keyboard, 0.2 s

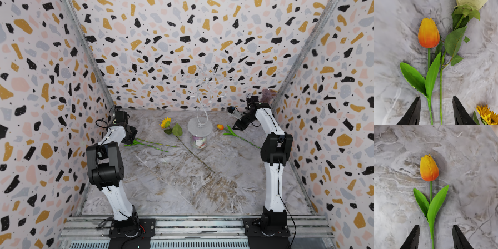R 337 798 674, -32 90 28, 58 -4 81, 43. L -310 811 579, -12 88 46, 26 -42 87, 42. Camera 885, 2 76 65, 100 -3 0

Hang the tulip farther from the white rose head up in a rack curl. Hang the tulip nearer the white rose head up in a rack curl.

R> x1 L> x1
